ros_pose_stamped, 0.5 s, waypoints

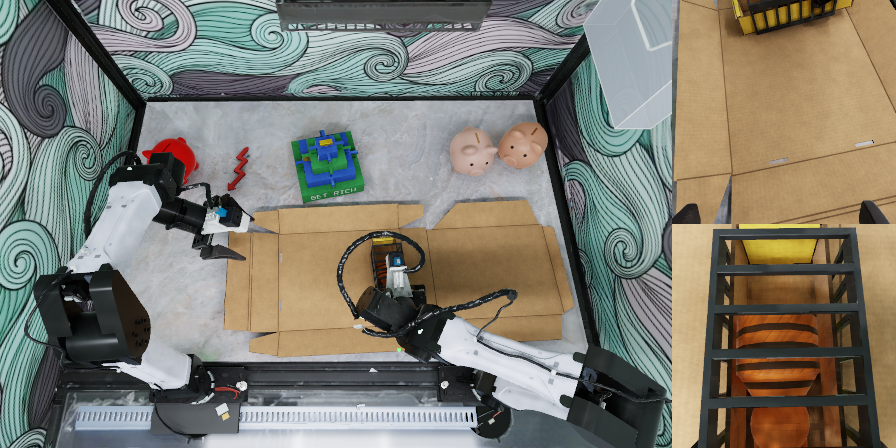R 193 -115 53, 54 3 -84, 8 -100 2, 69. L 287 205 148, -10 -74 -67, -99 13 0, 79. Camera 39 10 893, 35 0 -94, 0 -100 0
right_pose: {position: {x: 0.1928, y: -0.1145, z: 0.0528}, orientation: {x: -0.958, y: -0.039, z: -0.285, w: 0.002}}
right_gripper: {position: 0.0688}
left_pose: {position: {x: 0.2872, y: 0.2048, z: 0.1478}, orientation: {x: 0.602, y: -0.686, z: 0.270, w: 0.307}}
left_gripper: {position: 0.0795}

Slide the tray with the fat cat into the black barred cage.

right_pose: {position: {x: 0.2054, y: -0.1113, z: 0.0619}, orientation: {x: -0.947, y: -0.022, z: -0.321, w: 0.007}}
right_gripper: {position: 0.0278}
left_pose: {position: {x: 0.2839, y: 0.2030, z: 0.1520}, orientation: {x: 0.602, y: -0.681, z: 0.270, w: 0.318}}
left_gripper: {position: 0.0797}
